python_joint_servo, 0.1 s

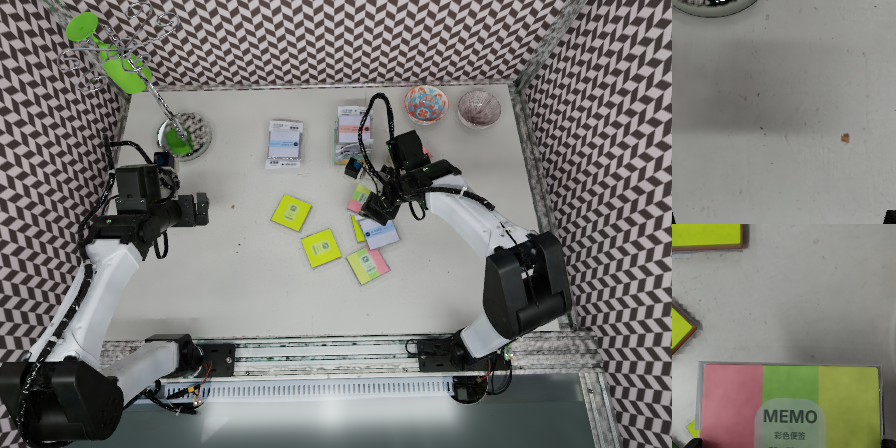R joints 21 99 69 -37 -21 -38, 346 -110 91, 20 45 -87, 89 -45 -3, 76. L joints 0 72 51 -34 -1 0, 327 305 138, 56 0 -83, 0 -100 0, 94. Camera 3 -25 891, 34 0 -94, -2 -100 0
right.servo_j([0.361, 1.736, 1.203, -0.645, -0.358, -0.666])
right.gripper.move(0.076)
left.servo_j([-0.007, 1.257, 0.898, -0.600, -0.011, 0.004])
left.gripper.move(0.094)

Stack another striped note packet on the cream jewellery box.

right.servo_j([0.238, 1.679, 1.177, -0.560, -0.268, -0.454])
right.gripper.move(0.066)
left.gripper.move(0.095)
